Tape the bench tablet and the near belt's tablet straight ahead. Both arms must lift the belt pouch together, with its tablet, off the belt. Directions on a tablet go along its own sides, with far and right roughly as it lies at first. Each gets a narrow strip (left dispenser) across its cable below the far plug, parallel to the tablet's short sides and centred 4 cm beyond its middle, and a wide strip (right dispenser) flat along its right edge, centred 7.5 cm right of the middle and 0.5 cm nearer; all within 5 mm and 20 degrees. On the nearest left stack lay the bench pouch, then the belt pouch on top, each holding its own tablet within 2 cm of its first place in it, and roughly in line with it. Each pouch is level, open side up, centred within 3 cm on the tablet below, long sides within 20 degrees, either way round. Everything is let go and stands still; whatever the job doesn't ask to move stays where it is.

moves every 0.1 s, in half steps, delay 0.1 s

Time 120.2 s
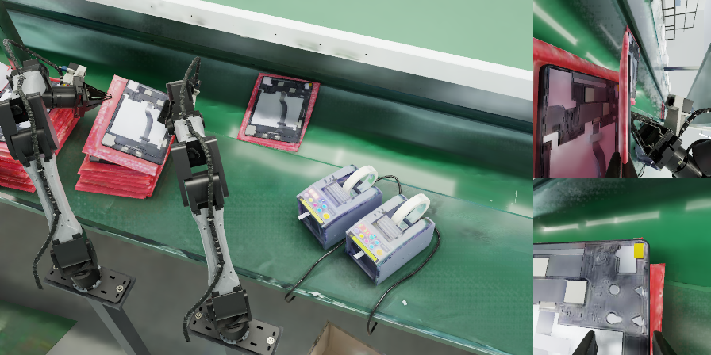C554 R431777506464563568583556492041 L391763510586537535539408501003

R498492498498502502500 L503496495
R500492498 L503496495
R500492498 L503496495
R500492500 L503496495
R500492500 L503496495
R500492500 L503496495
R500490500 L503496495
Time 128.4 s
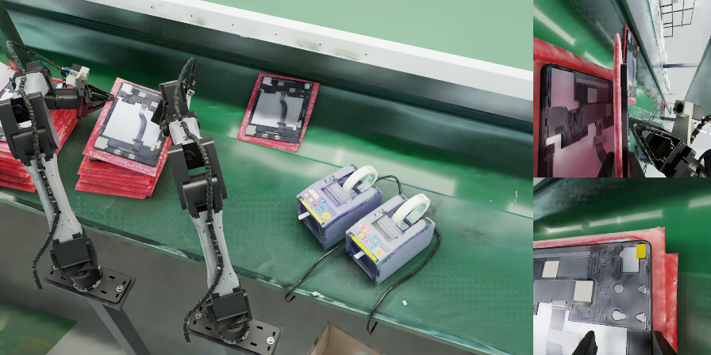C554 R427774503463563569581558491042 L392765510587536534539408498013

R496506501 L497492504511496525512
R496506501 L497486505514492530508
R496508501 L497484504516492530512
R496508501 L495478505516490530508
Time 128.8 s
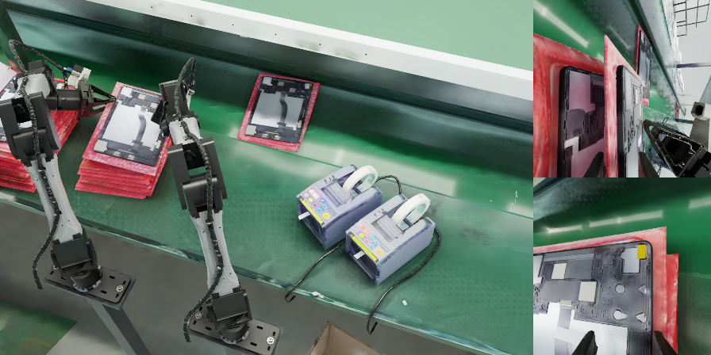C554 R427774503463562569581558491042 L392769511583544535548412496027

R496508501 L495482505516490530511
R496508501 L495486505516490530508
R496510501 L495488505516488530510
R496510499 L494486507516488530506
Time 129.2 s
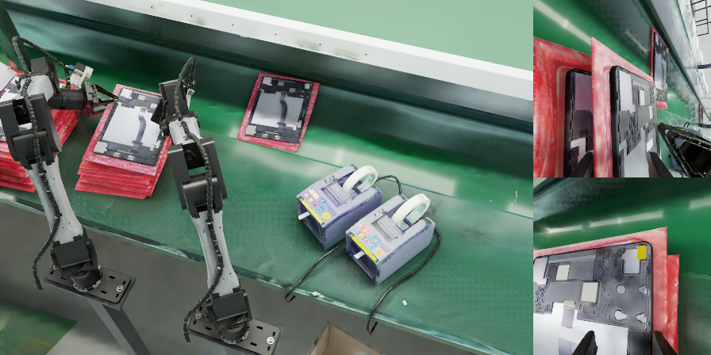C554 R427773503463562569581558491042 L392770511576552539559420492042

R498510500 L494486507515488526509
R498510500 L496484507516490522506
R498510500 L497486504514490519507
R498512500 L498484502515490515500
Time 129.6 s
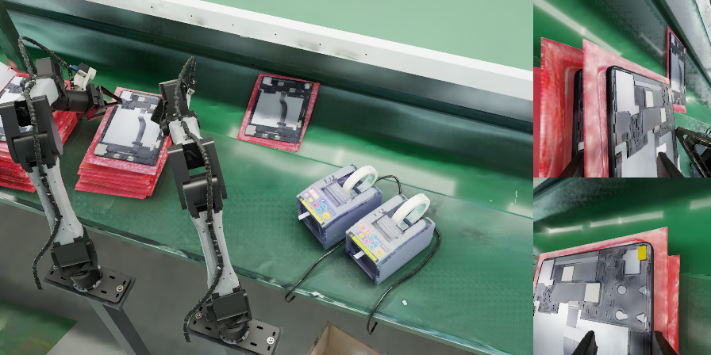C554 R427773503463562569581558492042 L393772510569559542568427491052

R498512500 L500482498512492513500
R498510500 L501486494507494508500
R498510500 L501484496503494505500
R498510500 L501484496502494502500
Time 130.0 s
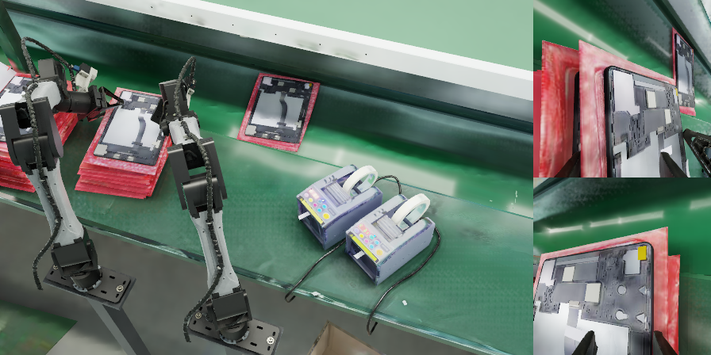C554 R427773503463562569581558492042 L393773510565561545572431488055

R498510500 L501484496502494502500
R498510500 L501484496502494502500
R498510500 L501484496502496502500
R498510500 L501484494502496502500
R498510500 L501484494504496503500
R498506498 L501484494502496502500
R498506498 L501484494502496502500
R498506498 L501484494
R498508498 L501484496502496502500
R498506498 L501484494502496502500
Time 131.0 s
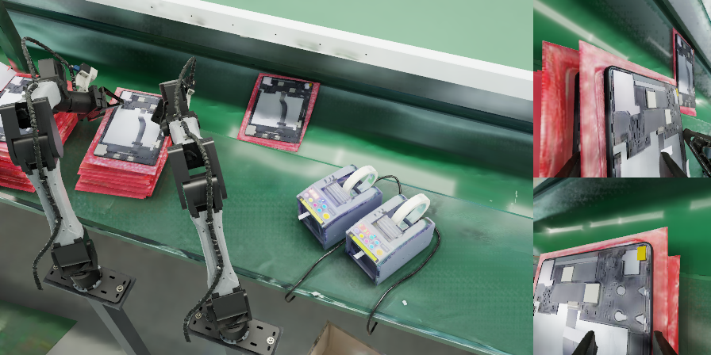C554 R427774503462562569581558492042 L393773510565561545572432489055

R500506498 L501484494
R500508498 L501484494
R500506498 L501484494
R500508498 L501484494
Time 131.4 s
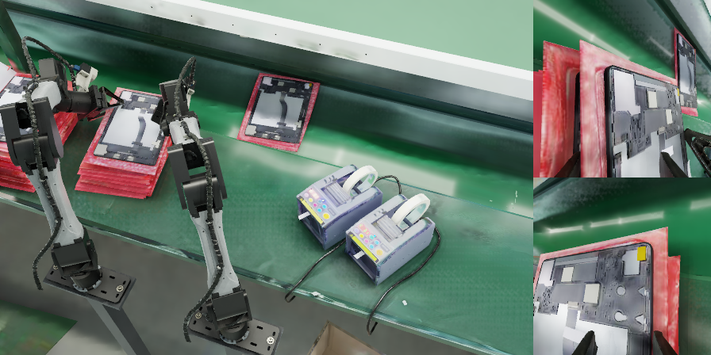C554 R427774503462562569581558492042 L393773510564562545573432489055

R500508498 L501484494
R500506498 L501484496
R500506498 L502488498
R500506498 L502494500
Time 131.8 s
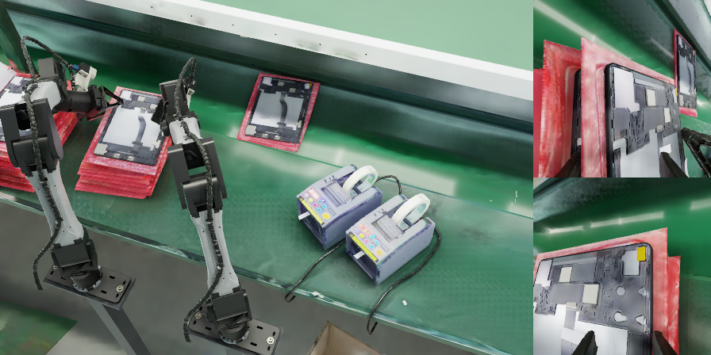C554 R427774503462562569581558492042 L393771510564562546573433489055

R501506496
R501506496
R501506496 L500502500
R501506496 L500506502
R501506496 L500510502
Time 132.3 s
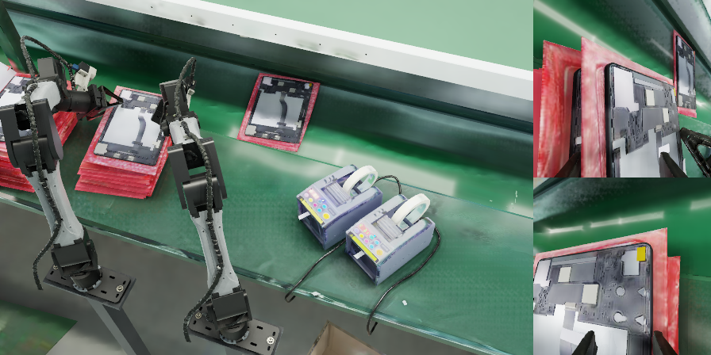C554 R427774504462562569581558492042 L393771510563562547573433490055

R501506496 L498512502
R501506496 L495512503
R501506496 L491512502
R501506496 L487512503
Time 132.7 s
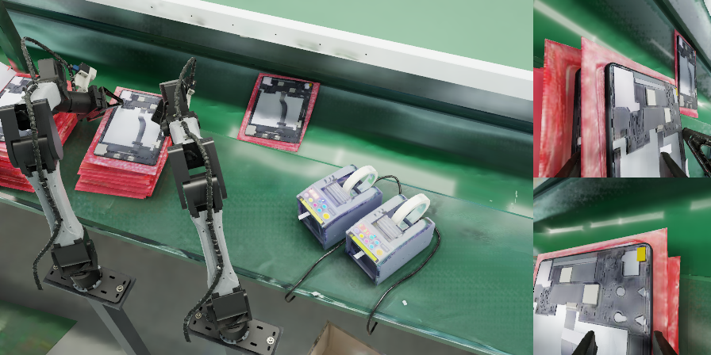C554 R427774504462562569581558492042 L393772510563562547573433490055

R502506498 L483512505
R502506498 L480512506
R501506496 L478512508
R503496496 L474510509
R507486495 L473508511
R508478491497502495500 L475500513
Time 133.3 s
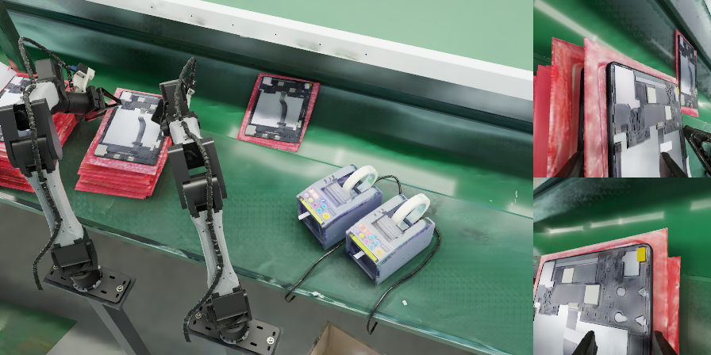C554 R427774504462562569581558492042 L392772509563562547573433490055

R507470485497500493500 L477492514
R507468469493502482495 L483480513
R510462453492502472495 L487472512
R511458437490504461492 L491468506
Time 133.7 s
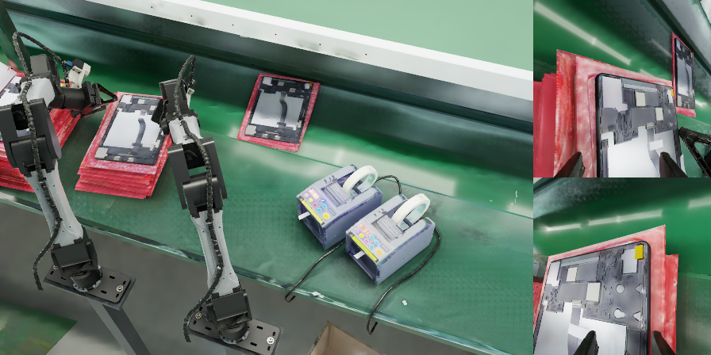C554 R428774502464564568583556491039 L390768510563561547573433489055

R507452428489502455495 L491460502
R509446426489504453493 L491472502
R518440432492504451495 L491486502
R521444449497504465500 L492498500
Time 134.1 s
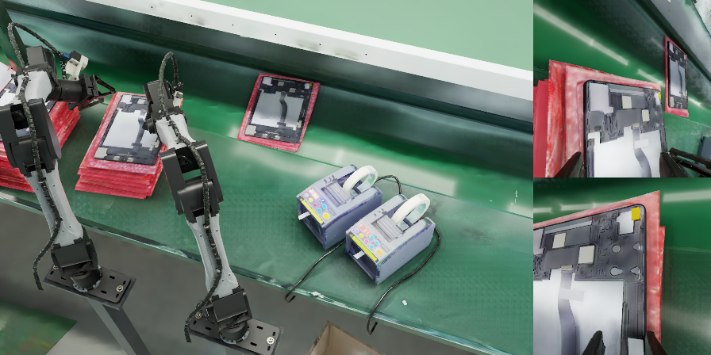C554 R426773493477575562592537489030 L390762511564561547573432489055

R523450468501504476500 L489500502
R526456483503506486500 L489498504
R524458493506506491500 L489498506
R519454496507506495500 L489496506
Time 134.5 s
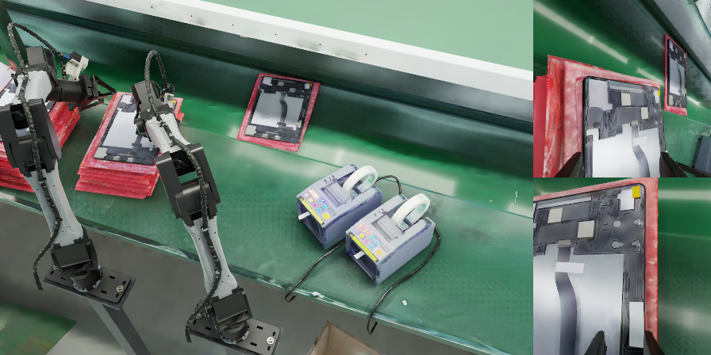C554 R426772488485580559596527489029 L390762510564562546572432490056

R517452497509506496500 L488496508
R517452497509504498500 L488496508
R517452497509504498500 L488496508
R515452497509504498500 L488496508
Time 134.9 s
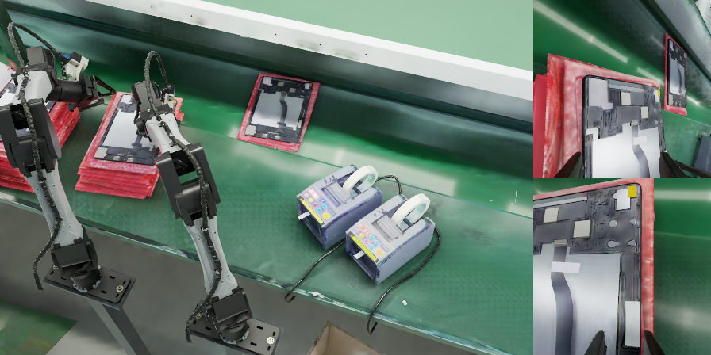C554 R426772488486580559596526488029 L390762510564562545572432490056

R515452497509504498500 L488496508
R515452497509504498500 L488496508
R515452497509504498500 L488496508
R515452497509504498500 L490498508
R513456499507504497500 L491502506
R510470500504504499500 L495506503
R506490501 L496508501
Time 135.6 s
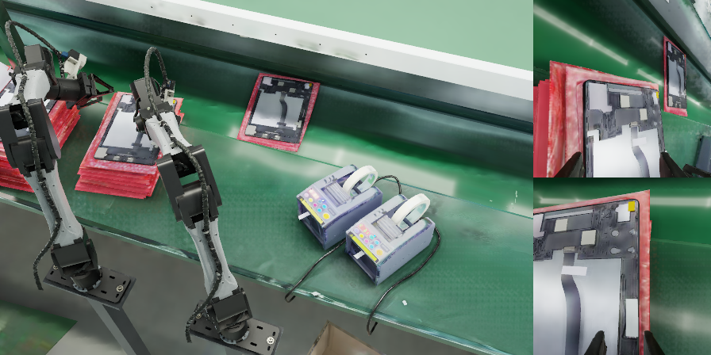C554 R427767488487578561596526488029 L389761511564561547573432488056

R504502501 L498508502
R504502501 L498508502
L497508504
L495508503
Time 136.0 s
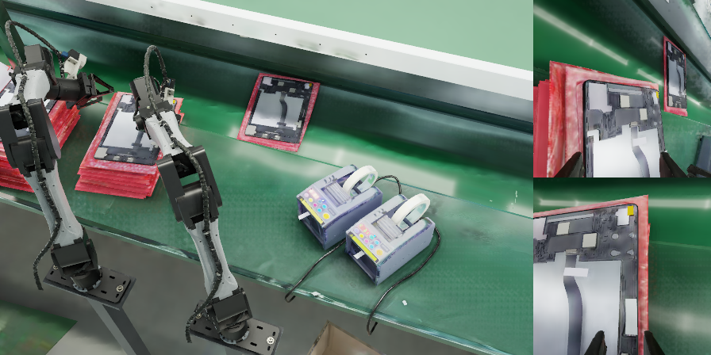C554 R427766487487578562596525488029 L389761511564561547573433488056

L498508502
L498510502
L498510502
L496510501
L498510502
R502504500 L498510502
R502504500 L498510502
R502504500 L496510501
R538506516508496500500 L506520491505518507500
R575508534516492501500 L514530481511538517500
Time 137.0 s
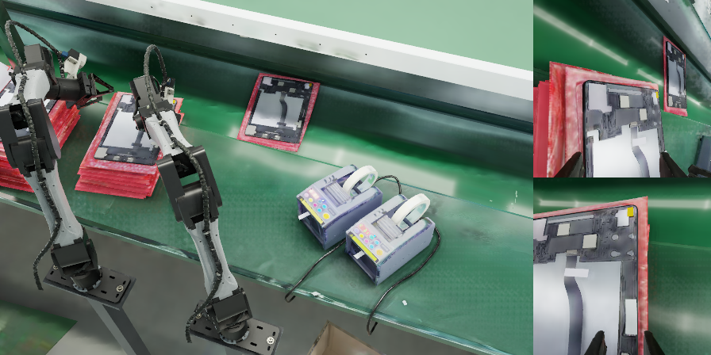C554 R428765488487577562596525488029 L389761511564561547573433487056

R613518536518492500500 L521530480514548521500
R626516534518492500500 L524534483514550521500
R615512528518490500505 L528534481512550519493
R603508528520488502505 L531532480510550519493
